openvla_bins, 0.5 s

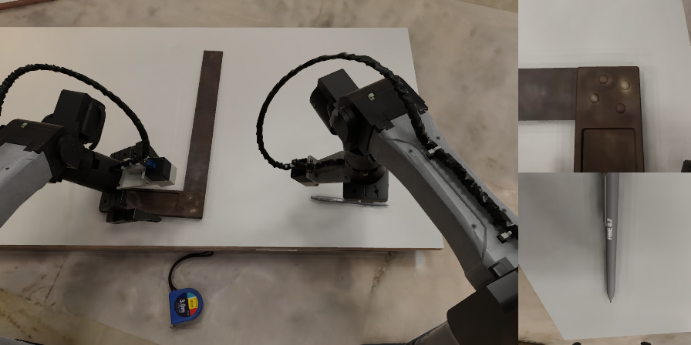R 181 26 677, 25 38 89, 11 -92 36, 34. L -182 37 720, 63 32 71, -6 93 -37, 93. Camera 792, -1 -38 -92

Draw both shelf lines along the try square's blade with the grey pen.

128 129 128 128 128 128 95 128 127 128 128 128 128 255
